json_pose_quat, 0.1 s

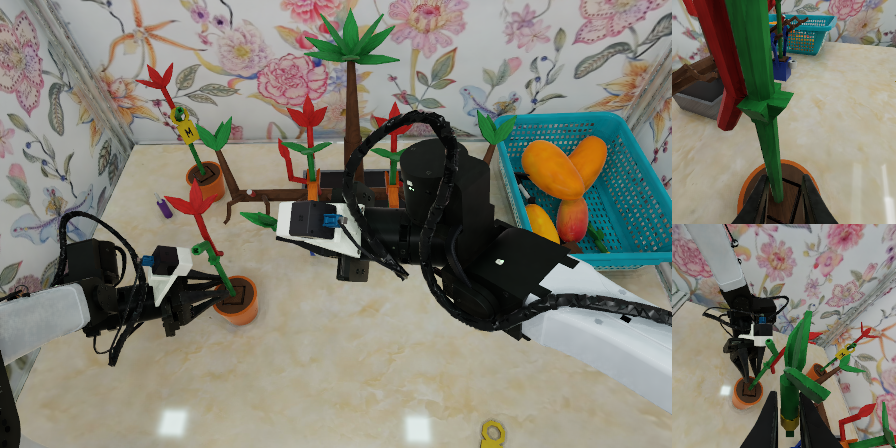R 277 84 319, 22 95 -22, 86 -9 49, 11. L 311 232 111, 37 -89 -27, -92 -38 -2, 25. Camera -2 -1 710, 59 7 -80, 4 -100 -5
{"right": {"position": [0.277, 0.084, 0.319], "rotation": [0.248, -0.461, -0.629, -0.575], "gripper": 0.011}, "left": {"position": [0.311, 0.232, 0.111], "rotation": [0.329, 0.660, -0.447, 0.506], "gripper": 0.025}}

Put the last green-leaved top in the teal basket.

{"right": {"position": [0.303, 0.007, 0.293], "rotation": [0.219, -0.616, -0.576, -0.491], "gripper": 0.000}, "left": {"position": [0.305, 0.267, 0.116], "rotation": [0.335, 0.667, -0.429, 0.509], "gripper": 0.040}}
